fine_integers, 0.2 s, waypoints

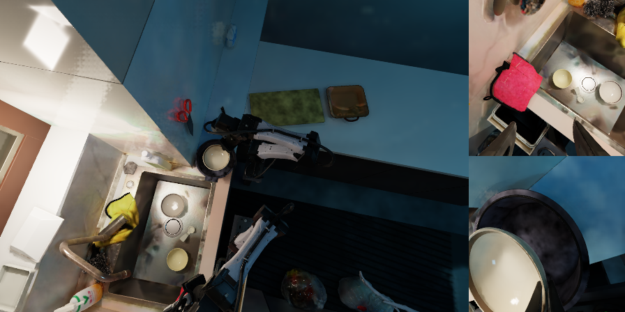R 161 -183 125, 36 18 -91, -47 -81 -35, 5. L 147 380 259, 47 33 -82, 59 -81 1, 57. Camera 55 106 1088, 6 -26 -96, -98 -21 0
16140,-18262,12546,-27115,7900,-4397,496,14667,37971,25858,-26953,-8880,-8526,5672

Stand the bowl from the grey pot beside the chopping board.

16839,-18268,17144,-26917,7867,-4793,0,14713,38027,25878,-27057,-8778,-8605,5790
